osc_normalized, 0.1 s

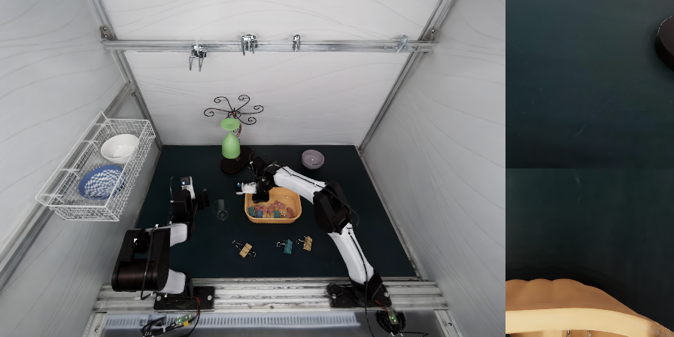R 395 52 41, 14 28 -95, 99 0 15, 38. L 382 319 102, 91 5 -42, 8 -99 7, 88. Camera -133 78 880, 64 -1 -77, -1 -100 1

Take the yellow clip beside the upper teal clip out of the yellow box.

[0.001, 0.001, 0.002, 0.005, -0.006, 0.001, 0.26, 0.000, 0.000, 0.000, 0.000, 0.000, 0.000, -1.00]
